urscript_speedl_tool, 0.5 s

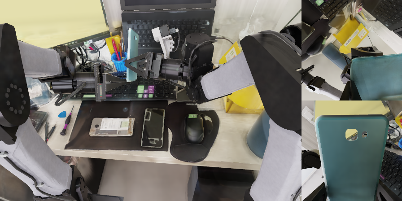R -65 365 443, -96 3 29, 23 70 67, 76. L -89 396 407, 96 19 19, 3 -76 65, 2. Camera 561, -4 77 64, 100 5 0

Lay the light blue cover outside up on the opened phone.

speedl(in_tool([-0.002, 0.001, 0.000, 0.00, 0.00, 0.00]), a=5) # right
rq_move(157) # right
speedl(in_tool([0.013, -0.001, -0.035, 0.02, 0.01, 0.03]), a=5) # left
rq_move(188) # left
